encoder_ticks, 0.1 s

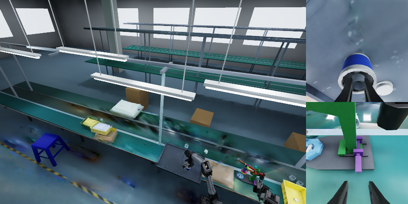R joints -23 77 14 28 -13 -11, 309 -277 54, 82 -8 -57, -9 -100 0, 37. L joints 41 127 106 -67 2 -99, 330 486 66, 4 0 -100, 64 77 3, 20. Camera -861 589 1754, 80 25 -54, 30 -95 0
1791,2925,2203,2364,1897,1926,37,2516,3488,3251,1288,2073,921,20

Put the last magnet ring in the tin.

1791,2925,2203,2364,1897,1926,38,2519,3496,3234,1310,2077,923,0
